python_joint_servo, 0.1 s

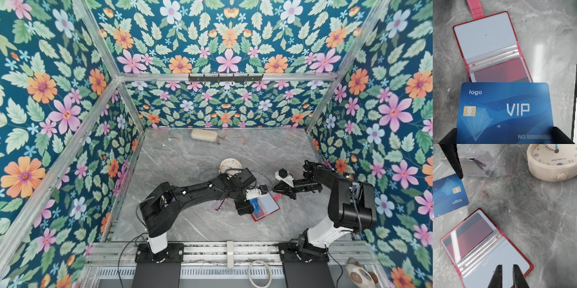R joints -13 94 49 -53 -56 -88, 254 -226 90, 10 82 -57, 95 -26 -20, 12. L joints -59 103 74 -35 15 19, 182 -81 109, -1 -49 -87, -99 -12 7, 84. Camera -110 62 911, 62 0 -78, 0 -100 0
right.servo_j([-0.234, 1.648, 0.848, -0.917, -0.970, -1.529])
right.gripper.move(0.012)
left.servo_j([-1.029, 1.802, 1.292, -0.608, 0.259, 0.338])
left.gripper.move(0.084)

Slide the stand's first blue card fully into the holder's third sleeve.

right.servo_j([-0.264, 1.738, 0.905, -1.074, -0.896, -1.401])
right.gripper.move(0.010)
left.servo_j([-1.088, 1.863, 1.286, -0.513, 0.103, 0.150])
left.gripper.move(0.064)
